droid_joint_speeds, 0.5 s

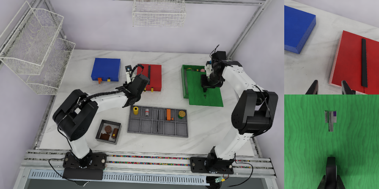R joints -1 106 83 -52 0 1, 406 -310 104, 26 -1 -97, -3 -100 0, 12. L joints -40 102 59 0 -38 -41, 410 95 117, 83 10 -55, 23 -96 17, 32. Camera -110 45 853, 51 0 -86, 3 -100 2

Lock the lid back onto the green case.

[0.01, 0.11, 0.14, -0.02, -0.01, 0.00, 1.00, 0.00, 0.00, 0.00, 0.01, 0.00, 0.01, 0.66]
